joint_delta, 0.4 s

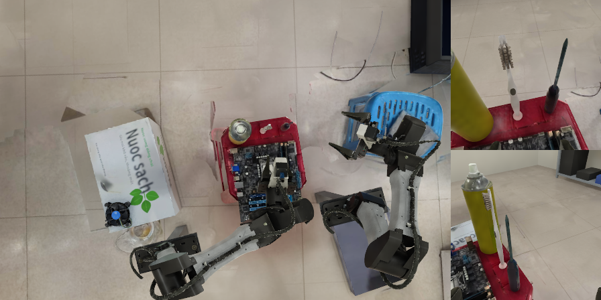R joints -32 64 34 -32 -79 -61, 254 -272 652, 59 79 -17, 80 -60 -2, 92. L joints -80 98 68 -17 -53 -41, 210 -79 639, 86 -25 -44, -28 -96 0, 41. Camera 230 64 1794, 4 -1 -100, -24 -97 0

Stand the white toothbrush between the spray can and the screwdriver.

done
